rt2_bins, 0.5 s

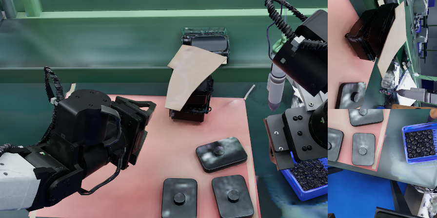R 134 -162 235, 39 10 -92, 22 -98 -1, 89. L 272 76 144, 80 -47 -38, 26 -29 92, 56. Camera -249 1 704, 70 5 -71, 4 -100 -4

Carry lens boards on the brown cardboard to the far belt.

0 128 140 123 128 129 132 16 129 118 122 114 124 136 102
